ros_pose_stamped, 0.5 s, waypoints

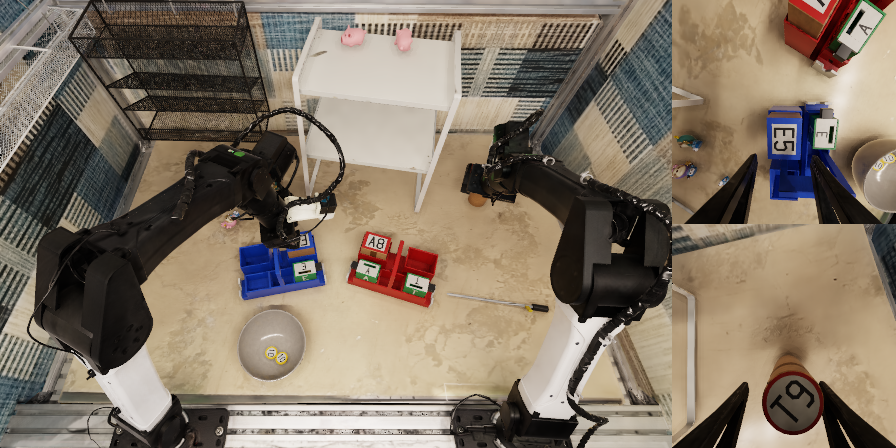R 511 -351 66, 50 -12 -86, -26 -96 -1, 72. L 349 97 124, 8 -26 -96, -98 -19 -3, 52. Camera -2 0 744, 52 1 -86, 0 -100 -1
right_pose: {position: {x: 0.5113, y: -0.3509, z: 0.0659}, orientation: {x: 0.955, y: -0.129, z: 0.264, w: 0.030}}
right_gripper: {position: 0.0718}
left_pose: {position: {x: 0.3493, y: 0.0966, z: 0.1236}, orientation: {x: 0.763, y: -0.632, z: 0.115, w: 0.075}}
left_gripper: {position: 0.0521}

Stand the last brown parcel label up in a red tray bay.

right_pose: {position: {x: 0.5103, y: -0.3508, z: 0.0663}, orientation: {x: 0.956, y: -0.128, z: 0.261, w: 0.030}}
right_gripper: {position: 0.0336}
left_pose: {position: {x: 0.3494, y: 0.0966, z: 0.1238}, orientation: {x: 0.764, y: -0.631, z: 0.110, w: 0.079}}
left_gripper: {position: 0.0513}
